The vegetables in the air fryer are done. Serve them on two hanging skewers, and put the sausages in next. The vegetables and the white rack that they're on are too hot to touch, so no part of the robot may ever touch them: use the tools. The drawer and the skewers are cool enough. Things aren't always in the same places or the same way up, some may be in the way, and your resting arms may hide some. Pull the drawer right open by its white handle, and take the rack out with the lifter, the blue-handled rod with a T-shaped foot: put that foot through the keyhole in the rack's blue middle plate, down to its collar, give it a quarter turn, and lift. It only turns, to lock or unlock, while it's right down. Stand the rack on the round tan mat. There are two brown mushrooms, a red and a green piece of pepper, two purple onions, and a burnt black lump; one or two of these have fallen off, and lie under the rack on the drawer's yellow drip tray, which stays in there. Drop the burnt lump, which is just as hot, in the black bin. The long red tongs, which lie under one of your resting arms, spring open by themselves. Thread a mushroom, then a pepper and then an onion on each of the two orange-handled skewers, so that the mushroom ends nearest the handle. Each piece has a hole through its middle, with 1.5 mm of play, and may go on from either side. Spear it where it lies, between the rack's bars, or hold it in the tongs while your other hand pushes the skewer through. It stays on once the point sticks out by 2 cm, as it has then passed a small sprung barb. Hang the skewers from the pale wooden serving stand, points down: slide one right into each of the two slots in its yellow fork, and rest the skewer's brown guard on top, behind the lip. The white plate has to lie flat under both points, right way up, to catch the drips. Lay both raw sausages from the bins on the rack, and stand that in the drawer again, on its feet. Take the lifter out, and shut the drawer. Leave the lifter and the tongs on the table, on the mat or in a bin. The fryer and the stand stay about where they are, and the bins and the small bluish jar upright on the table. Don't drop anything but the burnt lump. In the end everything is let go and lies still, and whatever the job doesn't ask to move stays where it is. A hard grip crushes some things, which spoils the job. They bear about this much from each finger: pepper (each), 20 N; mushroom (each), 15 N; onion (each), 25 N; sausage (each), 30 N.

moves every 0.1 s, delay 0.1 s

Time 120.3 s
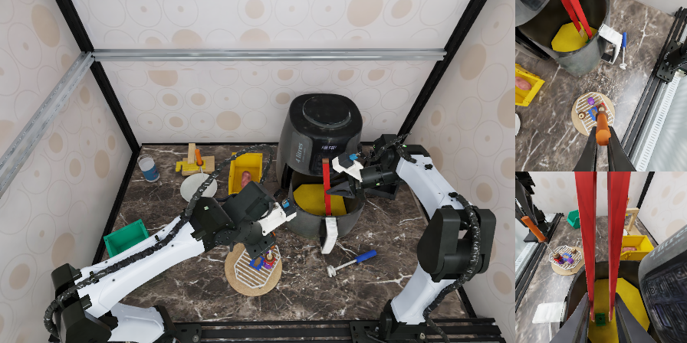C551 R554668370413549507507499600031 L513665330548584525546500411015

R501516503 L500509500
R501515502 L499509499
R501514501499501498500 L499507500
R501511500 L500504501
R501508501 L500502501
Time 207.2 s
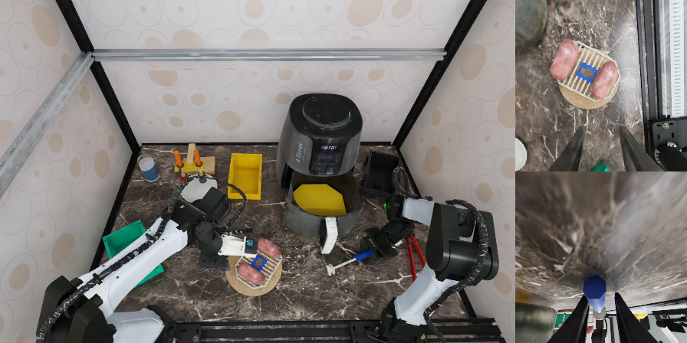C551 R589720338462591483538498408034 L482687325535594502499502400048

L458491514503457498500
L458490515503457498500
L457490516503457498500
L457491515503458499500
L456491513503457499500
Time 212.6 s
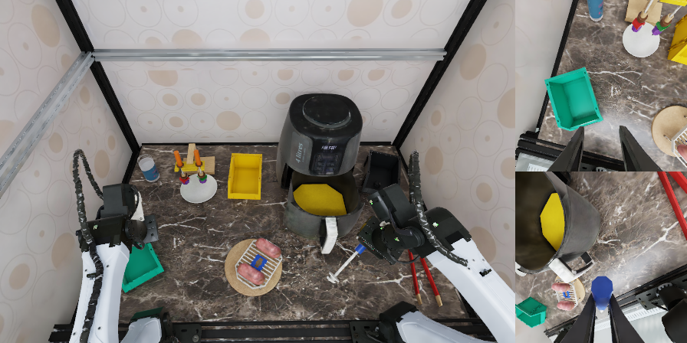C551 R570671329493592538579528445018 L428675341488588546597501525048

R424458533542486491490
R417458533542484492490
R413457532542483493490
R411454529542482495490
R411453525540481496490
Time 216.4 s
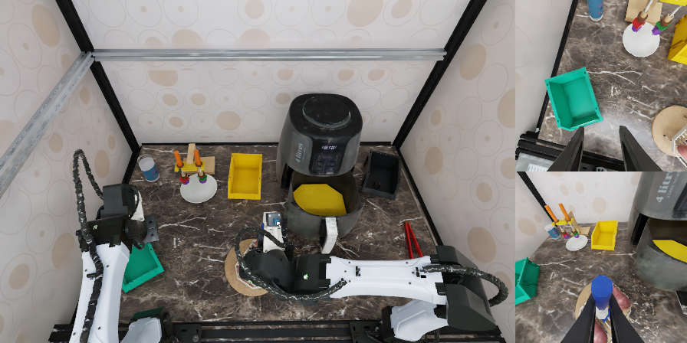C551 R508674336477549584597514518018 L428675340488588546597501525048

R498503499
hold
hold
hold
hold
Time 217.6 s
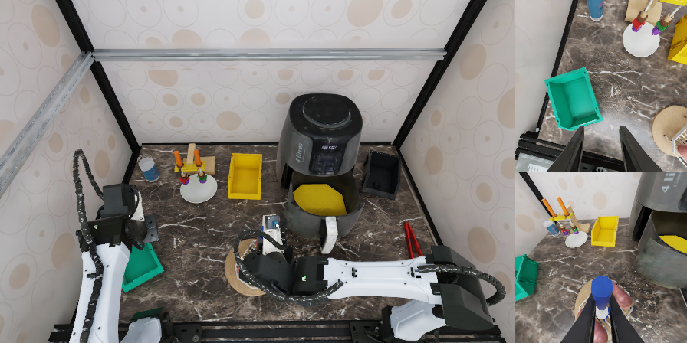C551 R508676335477550583597515518018 L428675340488588546597501525048

R502500505
R504501506
R504500507
R505500507
R507501508
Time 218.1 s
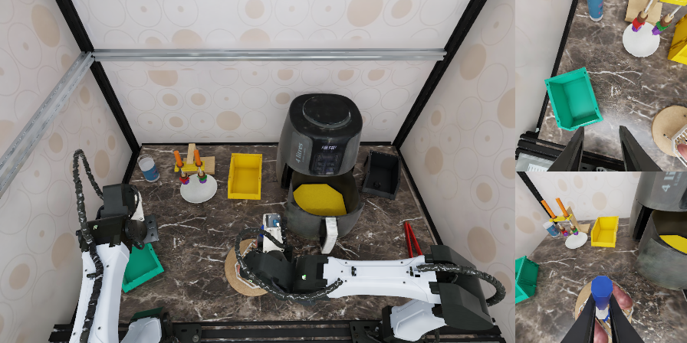C551 R508677337476550583597516518018 L428675340488588546597501525048

R507501506
R507499504
R504498501
R503500500
R504502500
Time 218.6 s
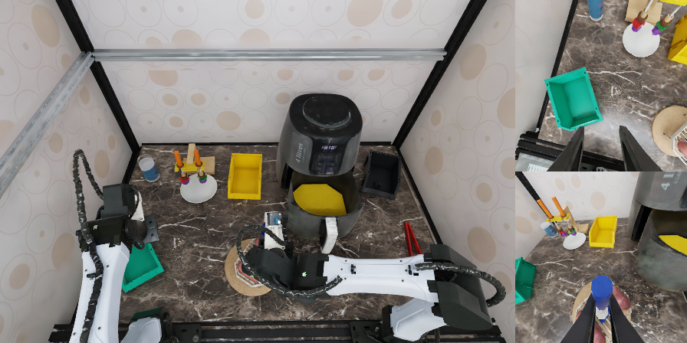C551 R508678339477550583597516517018 L428675340488588546597501525048

R505504501502500499490
R504503499504500497490
R503503497506501495490
R502503494507501492490
R501503493508501491490
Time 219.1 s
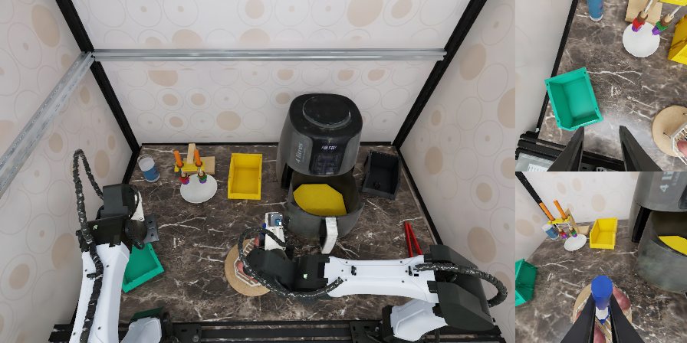C551 R508678338477547585597516517018 L428675340488588546597501525048

R500504493508501490490
R500505493508500490490
R499506493508500490490
R499507493507500490490
R498509492506500490490
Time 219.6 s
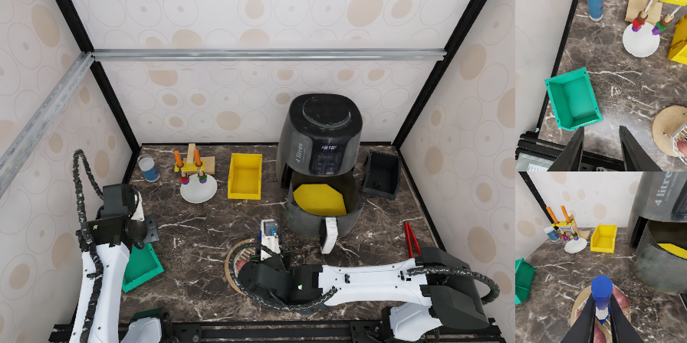C551 R507677335480539590598509518018 L428675340488588546597501525048

R497511492505499490490
R498511494503499490490
R498511496501499492490
R500504496500499494490
R501501497500499495490
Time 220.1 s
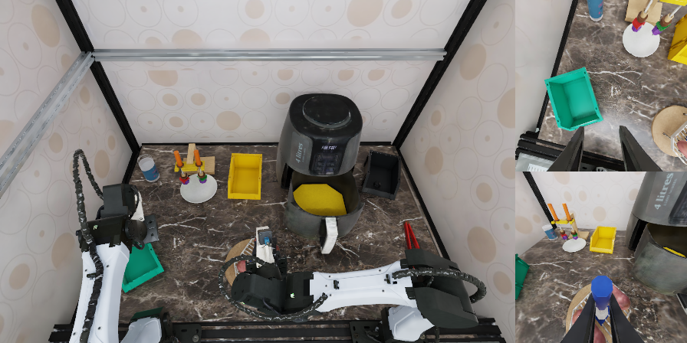C551 R506679334482537591598504518018 L428675340488588546597501525048

R501501497500499495490
R501501497500499495490
R501501497500499496490
R501501498500499496490
hold
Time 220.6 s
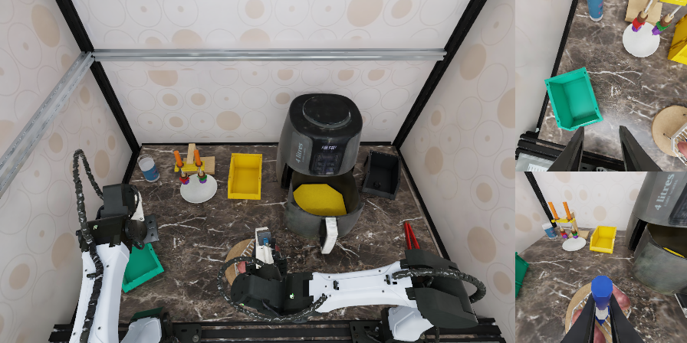C551 R506679333482537591598501519018 L428675340488588546597501525048

hold
hold
hold
hold
R494498500501492500490
R487496499501485501490
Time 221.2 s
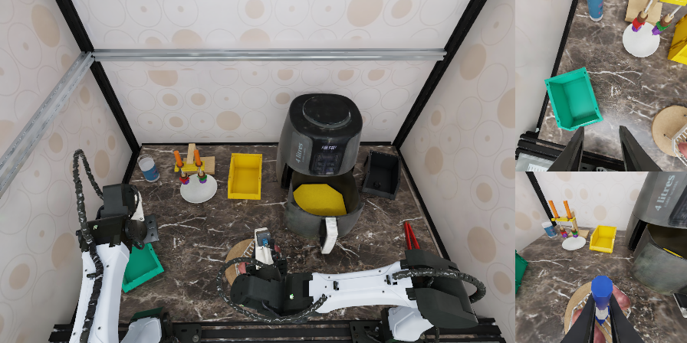C551 R505679333482537591598499520018 L428675340488588546597501525048

R488496498501481503490
R489497496500478504490
R491498496499477504490
R491498496499477504490
R491499495498477504490
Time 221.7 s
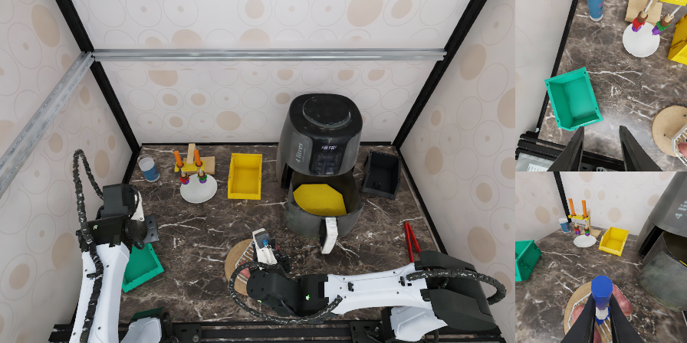C551 R504679332463536586591496541018 L428675340488588546597501525048

R491499495498476504490
R492500494498476503490
R492500493499476503490
R492500492499476503490
R493500492499475504490
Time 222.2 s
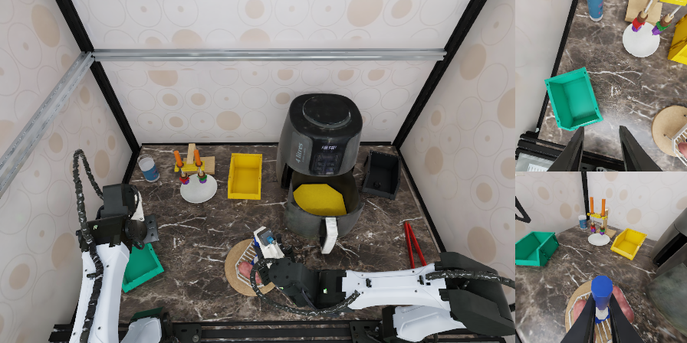C551 R504679332445538574579496561018 L428675340488588546597501525048

R494501491498475504490
R494501490499475503490
R494501489499475503490
R495501489499475503490
R496501488499475503490
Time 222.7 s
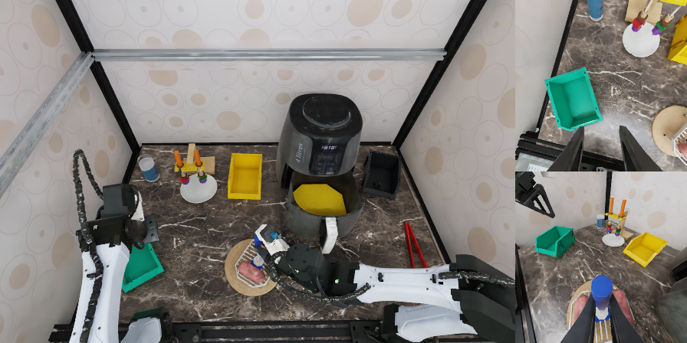C551 R504679333428538558562498578018 L428675340488588546597501525048

R496502487499475502490
R497502487500475502490
R498502486500476502490
R499502486500476502490
R500502486500476502490
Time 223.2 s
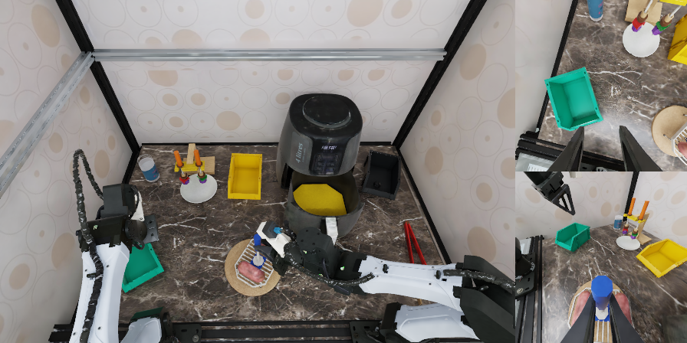C551 R504679332417538540542498591018 L428675340488588546597501525048

R500503486499476502490
R500503487499476502490
R500503488499476501490
R500504488498476500490
R501504487498477500490
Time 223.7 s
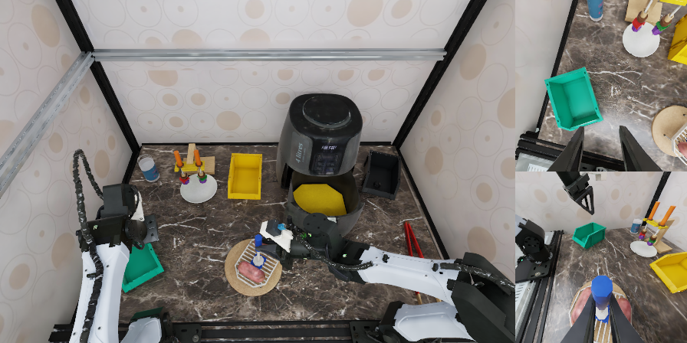C551 R504679332409537519520498598018 L428675340488588546597501525048

R502504487498477500490
R502505487498477500490
R503506488498477500490
R504506488498477500490
R504506488498478500490
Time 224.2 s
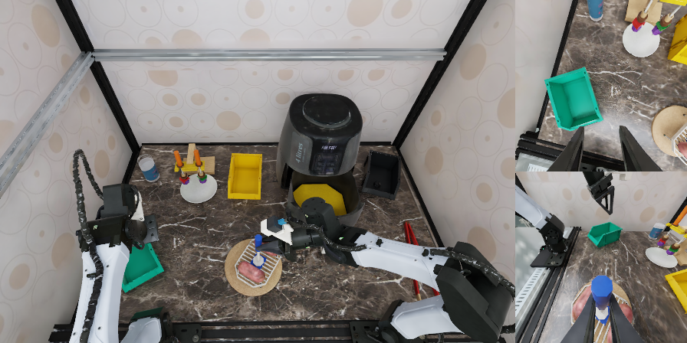C551 R504679332407538497496498600018 L428675340488588546597501525048

R504505491498483500490
R503504494498487500490
R502503497498491500490
R502503500498493500490
R502502499498495500490
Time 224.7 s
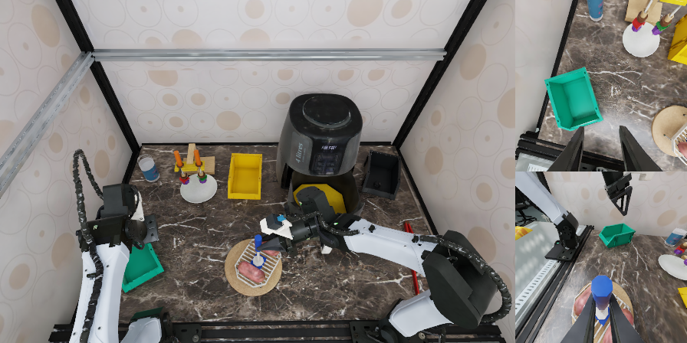C551 R504679332409538483481499598018 L428675340488588546597501525048

R502502499498497501490
R502502499
R502502499
R502502499
R502502499
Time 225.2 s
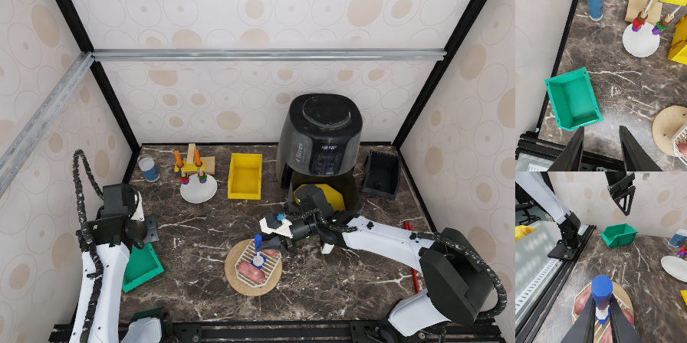C551 R504679332409538481479499598018 L428675340488588546597501525048

R502502499
R502502499
R501502499
R501502498
R501502498
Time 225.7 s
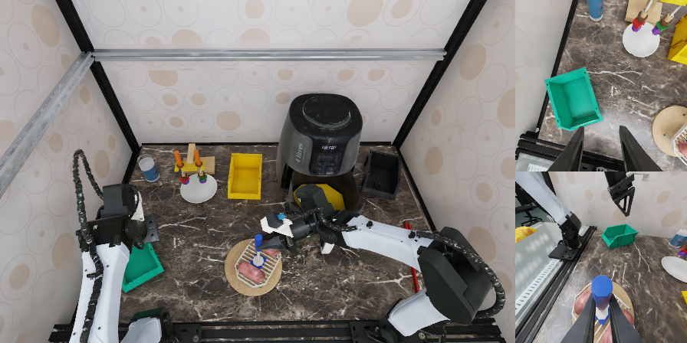C551 R504679332409537480479499598018 L428675340488588546597501525048

R501502498
R500502498
R500502498
R500502499
R501502500
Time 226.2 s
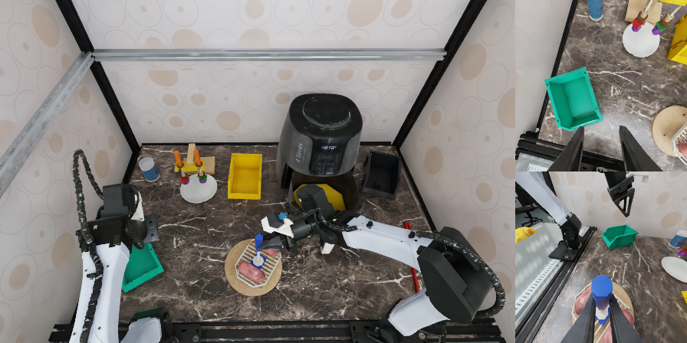C551 R504679332409536480479499598018 L428675340488588546597501525048

R501499499
R500497499499500498490
R500493499
R501489498498500498490
R501481499497500497490
R501473499497501497490
R505462499498503498490
R507452499500505501490
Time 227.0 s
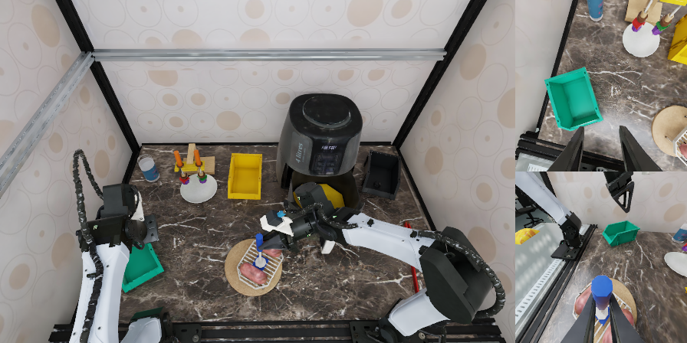C551 R505679332411541479480506598018 L428675340488588546597501525048

R512439499502508503490
R514428501504510506490
R515418503507510508490
R508426506509507511490
R508424506510507511490
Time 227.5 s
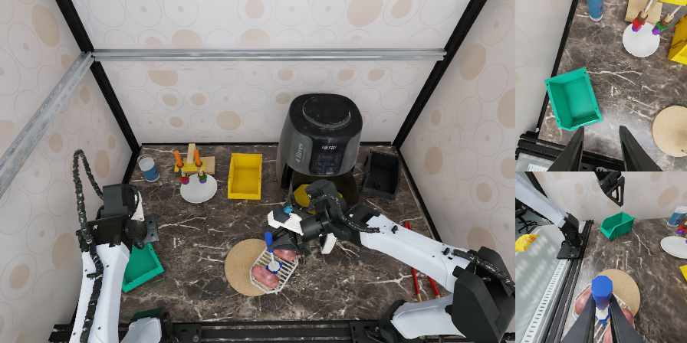C551 R513670329413548488493513599018 L428675340488588546597501525048

R510424504510508511490
R514418503510509511490
R509423503512507512490
R510421502512507513490
R512422502512507512490
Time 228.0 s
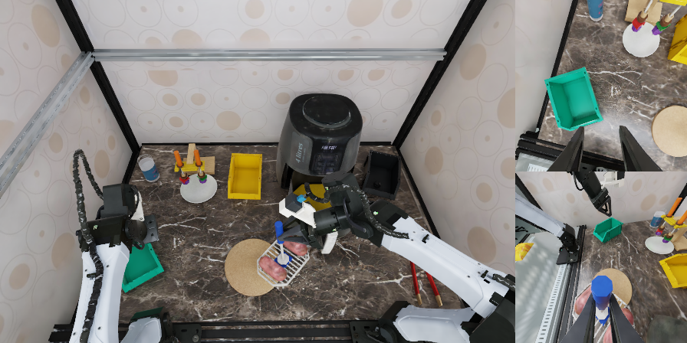C551 R518659330413549498505512599018 L428675340488588546597501525048

R516419503512509511490
R511425503513506512490
R512424502514507513490
R514428503513507512490
R518425505514509512490
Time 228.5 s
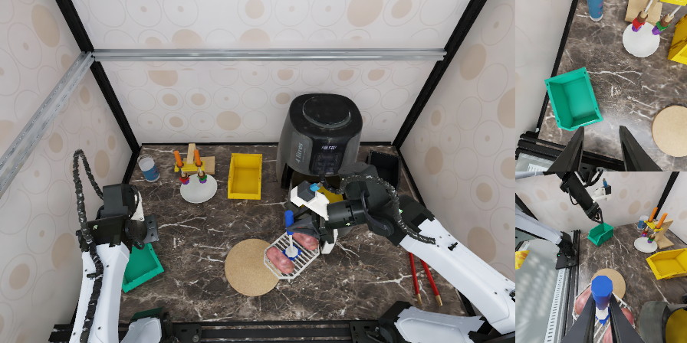C551 R524648331414550508516513598018 L428675340488588546597501525048

R513430504515507512490
R513430504516507513490
R515432505515507512490
R520431511516510512490
R523429513518511512490
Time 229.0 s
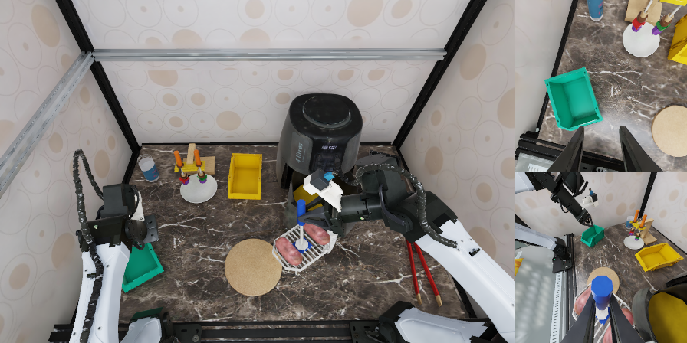C551 R531641335416551519529512595018 L428675340488588546597501525048

R523432515519511512490
R524435516519511511490
R523439519519511511490
R523442521520511510490
R523446523520512509490
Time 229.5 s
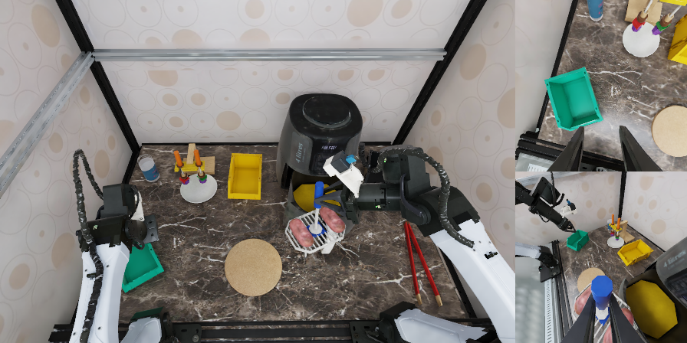C551 R541636344421550535546511588018 L428675340488588546597501525048

R524447525521512509490
R523449527521512508490
R521449528522511507490
R514450522522507507490
R511452521521506506490
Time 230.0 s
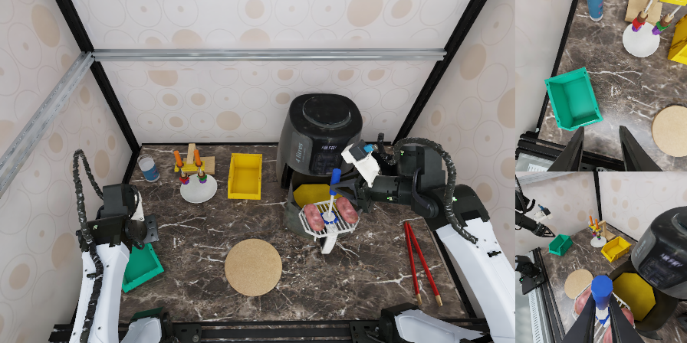C551 R551636352429550549561509579018 L428675340488588546597501525048

R509454519520505506490
R508455518520504506490
R507455517520504505490
R505455515521503505490
R502454512520501505490
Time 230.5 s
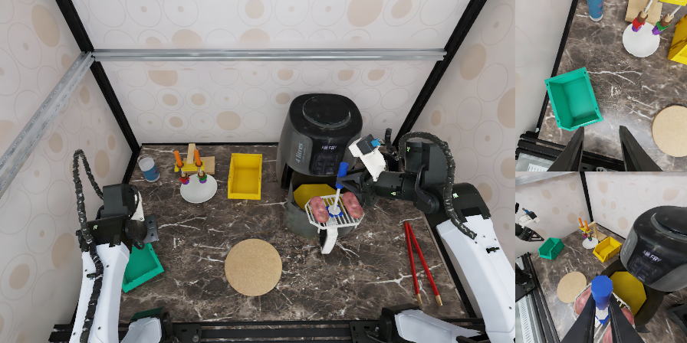C551 R555637357433550555567509574018 L428675340488588546597501525048

R502454512520501505490
R503454512520501505490
R504455513520502505490
R504455512520502504490
R501455510520501504490
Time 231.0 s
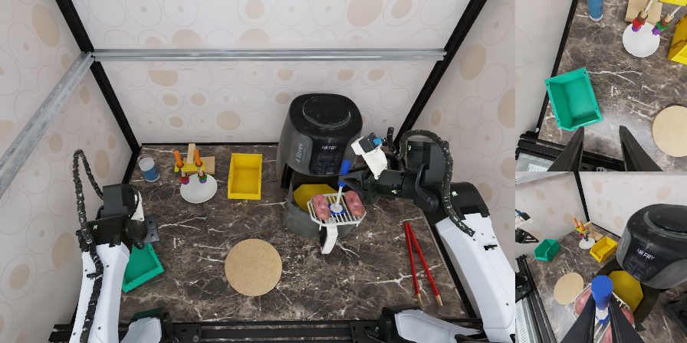C551 R558638359435550557569510571018 L428675340488588546597501525048

R499454509520500504490
R498453508520499504490
R498453508520499504490
R498452507520499504490
R498452507521499505490
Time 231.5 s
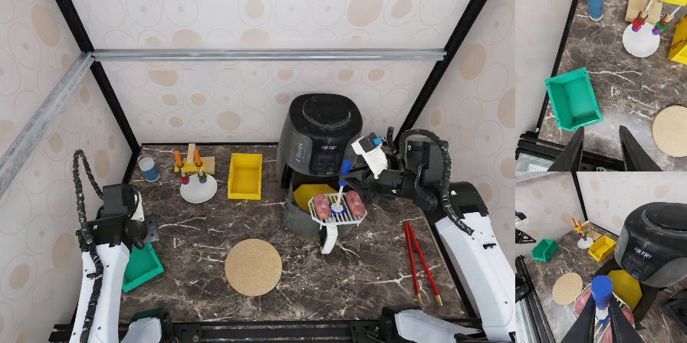C551 R558638360435550557570510571018 L428675340488588546597501525048

R498452506520499504490
R498455505519498504490
R498460502517498503490
R498471502513498503490
R498483502508499502490
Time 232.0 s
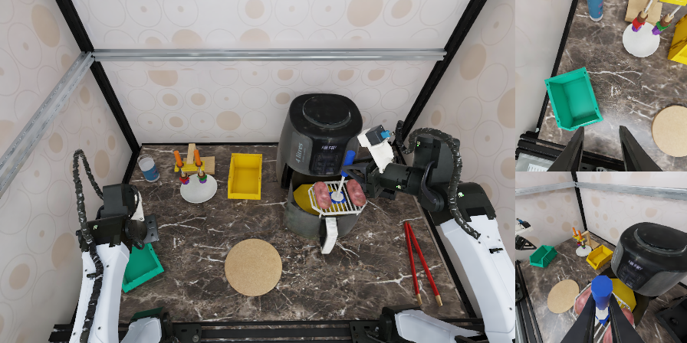C551 R558628361434540563570502572018 L428675340488588546597501525048

R498493504504499501490
R499499504
R500501503
R500502503
R500503502
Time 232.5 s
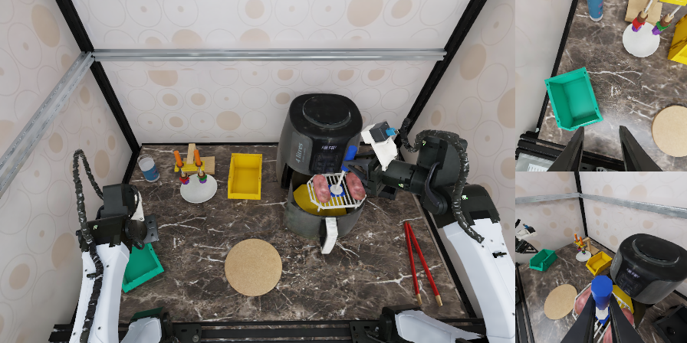C551 R557625361432536564569499573018 L428675340488588546597501525048

R500504502
R500504502
R500504502
R500503502
R500502501
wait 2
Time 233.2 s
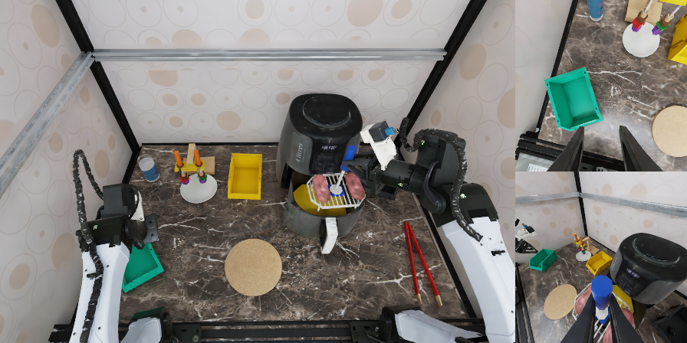C551 R557626362432536564569500573018 L428675340488588546597501525048

hold
R501502504501501500490
R501503509502502500490
R501508515502503500490
R501516521502503500490
R502523524500504500490
R502525525499504500490
R502523524500504500490
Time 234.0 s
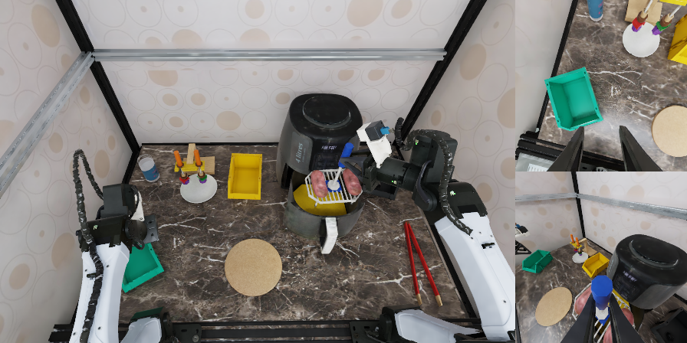C551 R557631368433535566570499571018 L428675340488588546597501525048

R502521522502504500490
R501524517502503500490
R501527513502503500490
R501531509
R502534508
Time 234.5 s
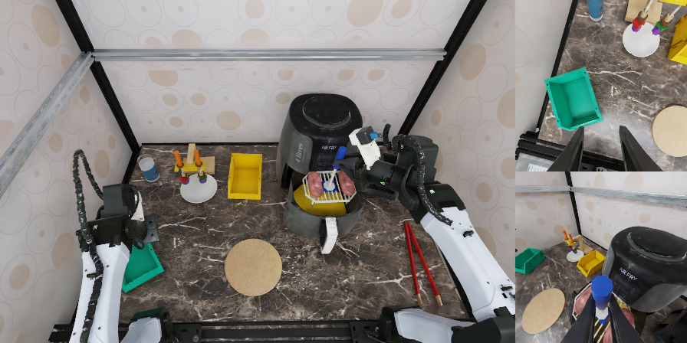C551 R557641373435535567571498570018 L428675340488588546597501525048

R502535506
R502534505503502500490
R501531504503501500490
R502528504503501500490
R501525504
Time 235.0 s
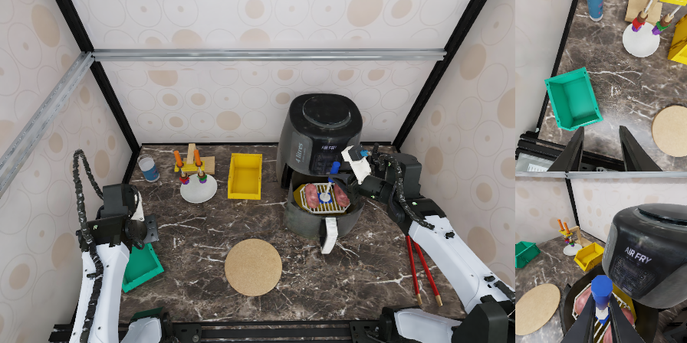C551 R557656374435536567572499570018 L428675340488588546597501525048

R501526503502501500490
R501523502
R502520501500501500490
R502516501
R502514500
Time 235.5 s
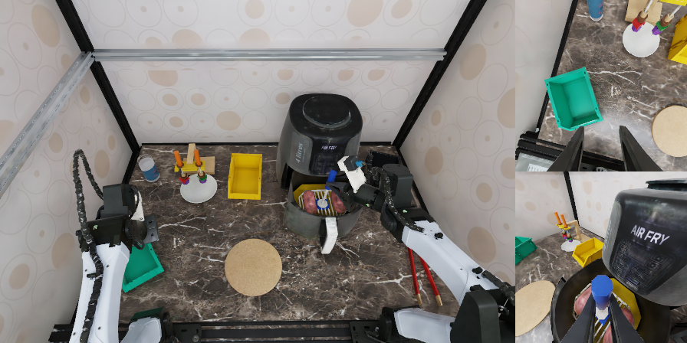C551 R557665374435536567572499570018 L428675340488588546597501525048

R502515499500501500490
R502517499498501500490
R502514499
R502511499
R502507499
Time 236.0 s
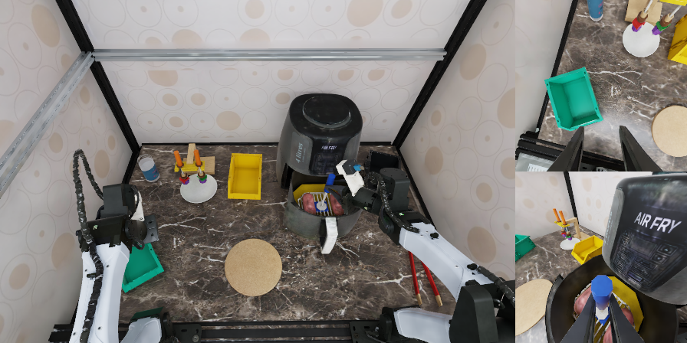C551 R557668374435536567572499570018 L428675340488588546597501525048

R502506499
R502507499
R502507498
R502506498
R502504499
